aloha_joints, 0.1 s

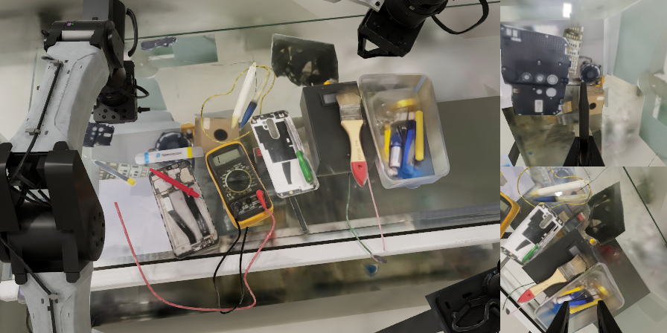R joints 11 101 100 -73 -4 -30, 375 -224 213, 26 13 -96, 65 -76 7, 28. L joints -19 146 131 -62 -5 -93, 519 147 34, 23 1 -97, 94 -28 22, 9. Camera 20 93 740, 40 -15 -90, -35 -94 0
[-0.332, 2.552, 2.288, -1.090, -0.087, -1.620, 0.10, 0.190, 1.762, 1.743, -1.267, -0.078, -0.521, 0.30]

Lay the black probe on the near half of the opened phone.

[-0.336, 2.510, 2.485, -1.300, -0.085, -1.620, 0.04, 0.190, 1.762, 1.743, -1.267, -0.078, -0.521, 0.30]
